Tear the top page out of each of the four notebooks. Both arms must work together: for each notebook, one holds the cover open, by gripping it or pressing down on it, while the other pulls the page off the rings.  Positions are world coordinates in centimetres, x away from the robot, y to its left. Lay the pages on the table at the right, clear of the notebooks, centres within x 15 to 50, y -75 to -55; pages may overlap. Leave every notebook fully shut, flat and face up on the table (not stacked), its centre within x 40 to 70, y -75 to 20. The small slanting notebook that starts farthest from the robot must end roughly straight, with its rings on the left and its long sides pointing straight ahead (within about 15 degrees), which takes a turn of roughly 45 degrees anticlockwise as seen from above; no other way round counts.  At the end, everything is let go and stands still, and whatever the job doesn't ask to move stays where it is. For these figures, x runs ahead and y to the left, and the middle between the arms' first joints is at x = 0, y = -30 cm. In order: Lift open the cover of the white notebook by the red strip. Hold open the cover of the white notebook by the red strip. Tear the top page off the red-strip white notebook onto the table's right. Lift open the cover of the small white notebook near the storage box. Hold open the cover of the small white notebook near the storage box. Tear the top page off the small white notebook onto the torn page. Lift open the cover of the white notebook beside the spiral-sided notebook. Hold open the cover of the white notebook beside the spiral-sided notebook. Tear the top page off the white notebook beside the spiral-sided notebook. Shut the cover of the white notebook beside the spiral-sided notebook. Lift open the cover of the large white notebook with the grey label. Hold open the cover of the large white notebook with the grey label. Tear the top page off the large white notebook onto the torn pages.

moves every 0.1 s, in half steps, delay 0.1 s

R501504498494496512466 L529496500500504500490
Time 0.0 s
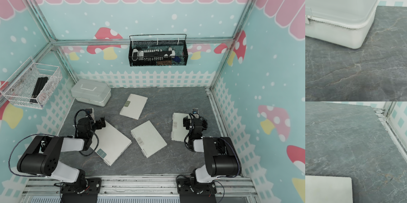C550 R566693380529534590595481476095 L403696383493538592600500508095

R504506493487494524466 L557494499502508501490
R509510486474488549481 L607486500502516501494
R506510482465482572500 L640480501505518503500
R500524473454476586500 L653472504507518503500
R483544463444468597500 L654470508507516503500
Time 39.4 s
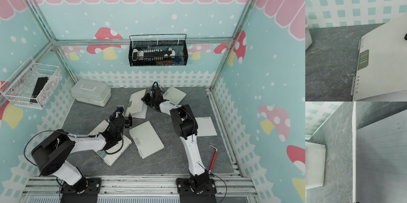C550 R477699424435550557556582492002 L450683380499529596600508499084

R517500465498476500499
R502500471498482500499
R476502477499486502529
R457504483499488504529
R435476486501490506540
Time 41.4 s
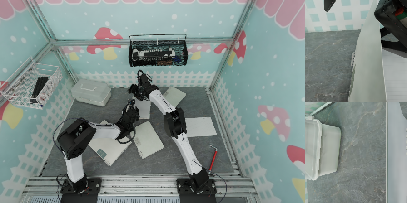C550 R458684424437563545568573493074 L461687397495530595600508503057

R482480510510494508500 L521512512500508500500
R482480510510494508500 L519512510500506500500
R482480510510494510500 L517514510
R482480510510494510500 L516514509
R482480512512494509500 L516514509
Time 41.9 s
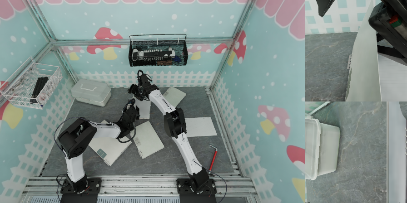C550 R458684423437564544569572493074 L462687397496529596600508501056

R482480510510494510500 L516514509
R480480511510494510500 L516514509
R480480511510494510500 L516514509
R480480511510494510500 L514512507
R482480512510494510500 L509506504
R482480512510494510500 L507500503
R482478512512496509500 L502498501
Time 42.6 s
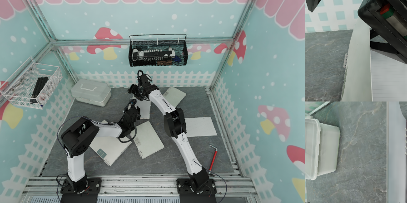C550 R458685424437564544569572493074 L464689398498530595600508500056

R482476512512496509500
R484476512512496509500
R484476510510496508500
R484478510510496508500
R486478509510496508500
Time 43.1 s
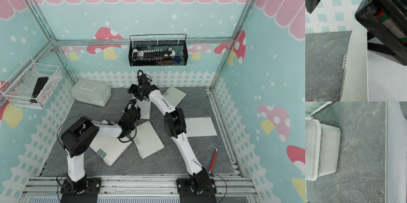C550 R458685424437563545569573494074 L464689398498530596600508499056

R483480508510496508500
R483480508510496508500
R485480507510496508500
R483480508510496508500
R483480508510496508500
R483480508510496508500
R483480508510496508500 L501498514500506508466
R483480508510494508500 L502496528500514516466
R507472511508498506516 L500496527499512515482
R531468511505500505516 L497496515500510510500
R571450514505504505509 L499496502499506506500
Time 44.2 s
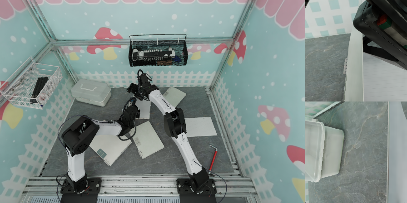C550 R457684425436562546568573495086 L463689402500530595599513496023

R607426518505506505500 L498496499
R628416514512508507500 L485494499500502498500
R626418504517504510500 L477492499501502494500
R614460478516498509470 L465488498500502492500
R596494472517494510470 L460486495500502490500
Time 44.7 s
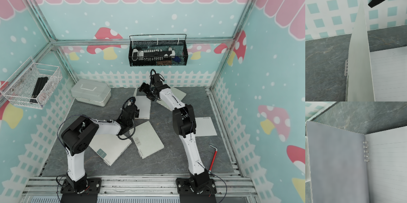C550 R480685426441565547569571487084 L462689403502530595599514494023

R583526469516492509483 L455476494502502481500
R571536471519492510500 L458466495504502472500
R551542480521492510500 L455468494503500460500
R536546486525492511500 L454472494503500450500
R506530509527492510500 L453480492503502442500
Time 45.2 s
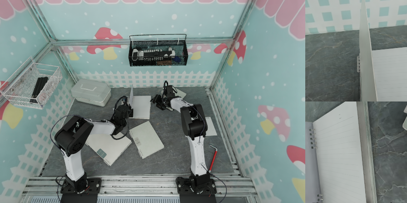C550 R498705416441567545569571484061 L452690404504532595600505494023

R488520527525492511500 L454484494502502438500
R474518531523494509500 L457486493504504436500
R471538515514496507500 L462486494503504434500
R467548497510496506500 L465486492505504433500
R463566480 L466488494505504433500
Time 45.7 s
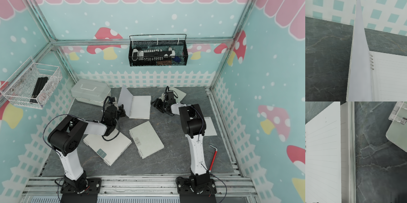C550 R498712419438559551566575494060 L440693404511532594596472498023

R446554490 L470492493505506433500
R435542503487500499500 L472500494506506435500
R500500500500500500500 L500500500500500500500
R500500500500500500500 L500500500500500500500
R515502486 L506492499
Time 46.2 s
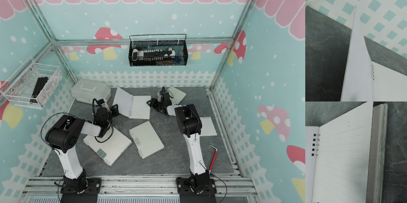C550 R490711421435553554565576503060 L432694405517527595585447500023

R512502489 L500490498
R512502489 L503492495
R512502489 L503492495
R516530474483502498500 L497496488502504473500
R521556458470504497500 L492502481504508448500
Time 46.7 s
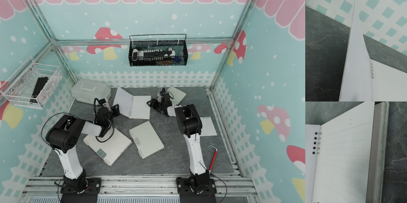C550 R490711420435552555565576504060 L433694405517527595585448499023

R498552474470504497500 L485508481504508446500
R475546487472504496500 L486516485499506453500
R465530490474504496500 L497510488502506463500
R459518491479504497500 L500504492503506467500
R458504489483502498500 L490510490501506469500
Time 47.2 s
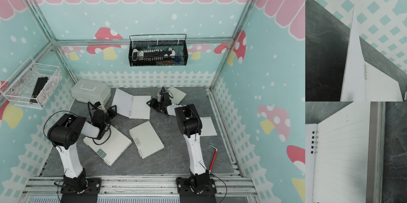C550 R489711420436556552565576499060 L429696404524521595570428498023

R461492492485502499500 L477514491500504471500
R467480499491502504500 L473512490499504476500
R466468504494502510500 L477510489499504478500
R463454507498502529500 L483506488500506484494
R461440509503502549500 L487506489499506488494
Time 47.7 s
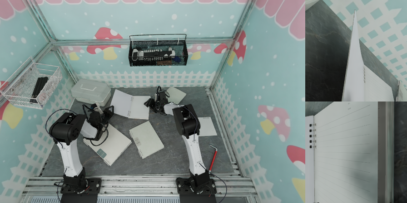C550 R485711418437561549566575492060 L424698405526518595559419499022

R458418512507500568491 L495506487500504492480
R458402512511500582491 L501504487499504494483
R446396515511498575480 L505506487499504496495
R439398518513498567485 L503516487494502499500
R433436513512496536463 L501514487
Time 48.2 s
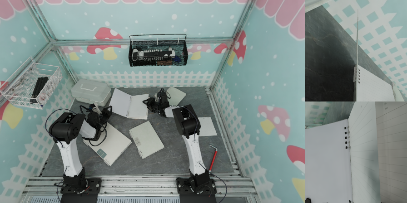C550 R479702419422535552534593489037 L422697405528514595556417496002

R432474507509494510470 L503516487494502499500
R444504505506494480478 L505516487494502499499
R462520505505494460494 L507516486494504499499
R482522500504494462500 L513516485494506499499
R488518494500494471500 L517516484494506499499
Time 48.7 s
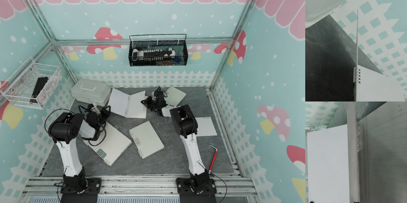C550 R475702421424539552542590493002 L419697406525514596556417498002

R513514495496496482500 L514516482493508497499
R534510498493498489500 L508514480493508497499
R565508506492500492500 L505514478493508497499
R589506512492498492500 L501514479494508499499
R614492523494500493500 L497514480494506499499
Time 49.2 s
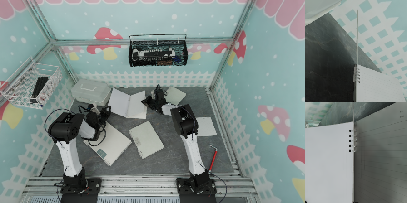C550 R477702420424544548548588495001 L421697405528514595555417496002

R635478535498504490500 L487512480
R641460543502508489500 L476510483
R644442555507512488500 L462510486497492507499
R628446559511516487500 L451508491498486511499
R609452561515522486500 L443508495498480511499
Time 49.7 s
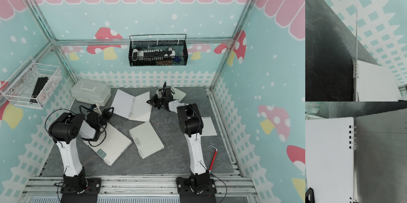C550 R486701418419545537546589492001 L427698403539514591550414492002

R596460562517526486500 L437512496499476513499
R588464560517526486500 L436510498498476511499
R536460533515512493500 L461502499502482508499
R495458515514502497500 L472502496500486508499
R486458511512500497500 L472502496500486508499
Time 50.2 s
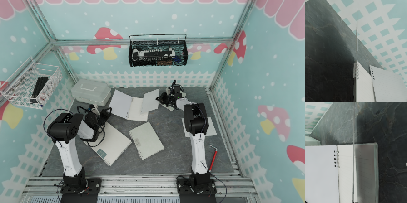C550 R502700426427549548550586489001 L422699403536515592552415494002

R488458511510500500500 L472502496500486508499
R488458511510500500500 L474502496500486508499
R488460509510500500500 L474502496500486508499
R488458511510500500500 L474502496500488508499
R488460511510500500500 L474502496500486508499
R490460510510498500500 L474502496500486508499
R490460510510498500500 L474502496500488508499
R490460510510500500500 L474502496500488508499
R490460510510500500500 L474502496500486508499
R490460510510500500500 L474502496500488508499
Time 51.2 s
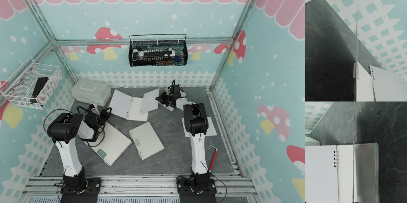C550 R502700426427549548551585489001 L422699403535515592552415494002

R490460510510500500500 L474502496500488508499
R490460509510500500500 L474502496500488508499
R490460509510500500500 L474502496500488508499
R490460510511498502500 L474502496500488508499
R494462510509500502500 L474502496499488506499
R494464510509500502500 L479504497499490506499
R494464510509498502500 L485504499499492504499
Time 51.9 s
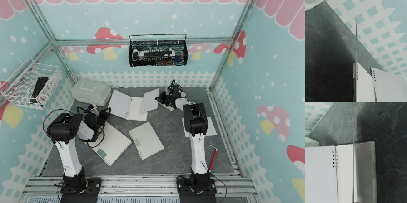C550 R502700426428550548552585489001 L420698402532515593553416495002

R494464510509498502500 L490506500499494504499
R494464510509498502500 L490506500499494504499
R494464510509498502500 L492506500497496505499
R494464510509498502500 L492506500497496505499
R494466510509498502500 L492506500497496505499
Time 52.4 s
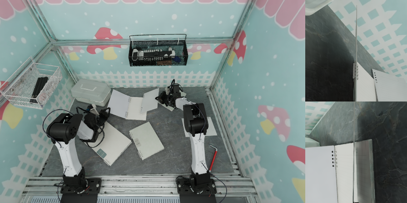C550 R501699426428550548552585489001 L420698402531515594554416495002

R496470507509498502500 L494508499
R496470507509498502500 L494508499
R495472505509498502500 L496508499
R496472507509498502500 L496508499
R505468497509506502500 L496508499
R518466488509512502500 L496508499
R540460468508526500500 L505492505496498511499
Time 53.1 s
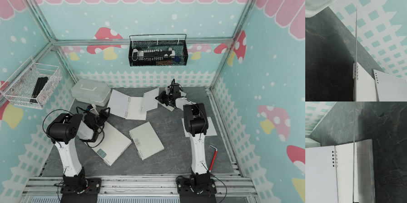C550 R502699425429550549552585489001 L419698402531515594554416496002

R555454463509536502500 L517478510496498519499
R572452455511548502500 L537456526498498537499
R585452458513554503500 L558440540499498549499
R602456452515564503500 L579434549499500558499
R612458450515570503500 L585434550500500562499
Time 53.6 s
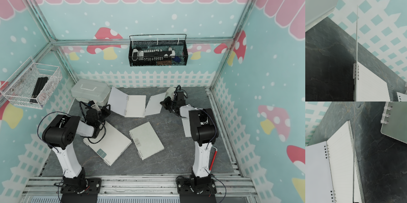C550 R512696411442553562551583477001 L422692407522521595571430499002

R623460439515578501500 L592442551500500562499
R632460433515584501500 L593448548500500562499
R643464426515590501500 L600452549502500561499
R650472420513594501500 L602462550502500561499
R653482415513594501500 L587484556500500545499
